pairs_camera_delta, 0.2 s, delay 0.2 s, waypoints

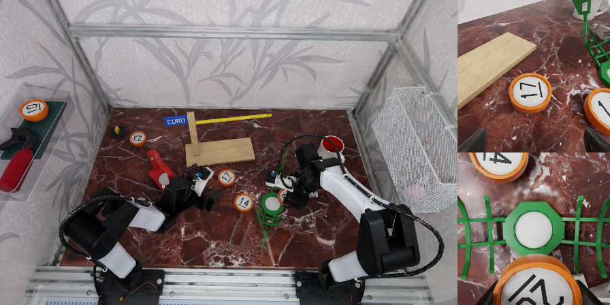R 203 153 937, -28 46 85, 33 -78 53, 68. L -61 119 975, 64 -29 71, 71 57 -41, 87. Camera 945, 1 -57 -82

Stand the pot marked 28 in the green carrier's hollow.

R: position x=-2 y=+1 z=+2 rotation rx=-0.2 ry=-0.9 rz=+0.0 grip=-10 | L: position x=+10 y=-13 z=+9 rotation rx=+3.8 ry=+3.9 rz=+1.1 grip=+1
